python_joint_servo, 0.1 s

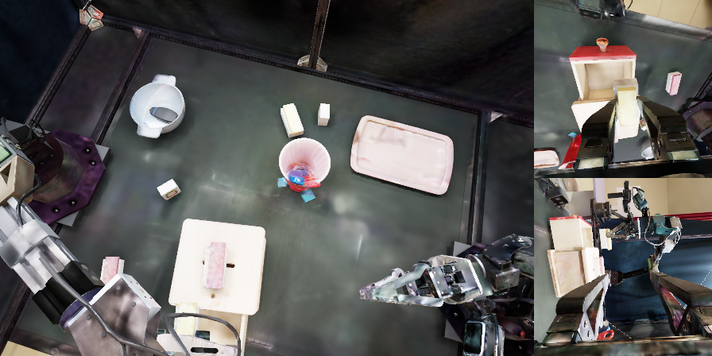R joints -19 -35 77 -62 -61 -50, -72 -185 225, -50 87 -1, 0 1 100, 58. L joints -27 30 -30 -2 99 51, -207 55 173, 1 14 -99, -22 97 13, 24. Camera -116 -45 723, 32 9 -94, 27 -96 0
right.servo_j([-0.339, -0.612, 1.342, -1.085, -1.061, -0.866])
right.gripper.move(0.058)
left.servo_j([-0.471, 0.522, -0.520, -0.029, 1.734, 0.892])
left.gripper.move(0.024)

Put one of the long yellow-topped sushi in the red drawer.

left.servo_j([-0.476, 0.560, -0.527, -0.035, 1.689, 0.951])
left.gripper.move(0.013)
